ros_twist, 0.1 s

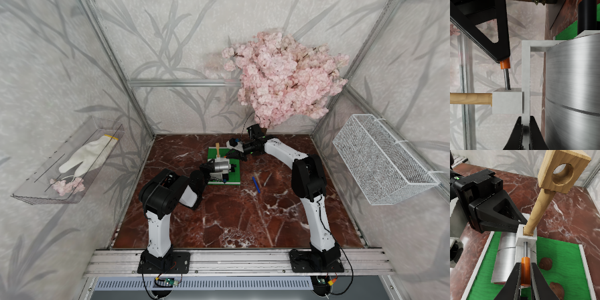R 451 41 142, -4 89 -46, 98 12 13, 9. L 436 122 113, 93 -35 -8, -9 -1 -100, 8. Camera -54 58 797, 64 0 -77, -1 -100 0

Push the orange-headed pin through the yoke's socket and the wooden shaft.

right_twist: {linear: {x: -0.006, y: 0.001, z: -0.019}, angular: {x: 0.28, y: 0.05, z: -0.04}}
right_gripper: {position: 0.000}
left_twist: {linear: {x: 0.000, y: 0.000, z: 0.000}, angular: {x: 0.00, y: 0.00, z: 0.00}}
left_gripper: {position: 0.000}
